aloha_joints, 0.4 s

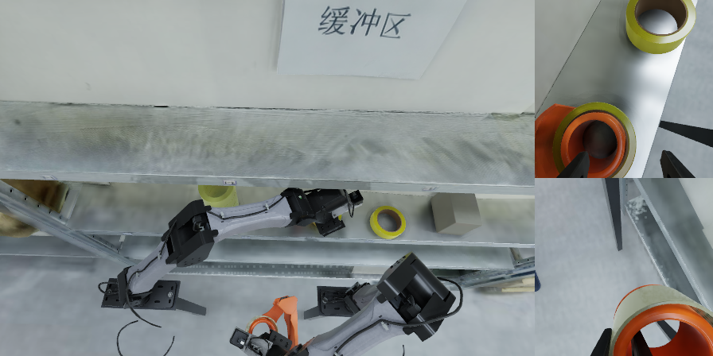R joints 127 86 47 -34 30 58, -116 -31 67, 24 49 -84, 91 -42 0, 17. L joints -68 135 118 -35 0 1, 228 -250 97, 22 -55 -80, -93 -36 -1, 60. Camera -80 -45 893, 48 0 -88, 3 -100 2
[-1.183, 2.357, 2.052, -0.616, 0.008, 0.014, 0.65, 2.224, 1.499, 0.822, -0.591, 0.518, 1.010, 0.19]

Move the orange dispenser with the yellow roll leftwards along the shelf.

[-1.174, 2.361, 2.056, -0.612, 0.026, 0.018, 0.64, 2.224, 1.499, 0.822, -0.591, 0.518, 1.010, 0.00]
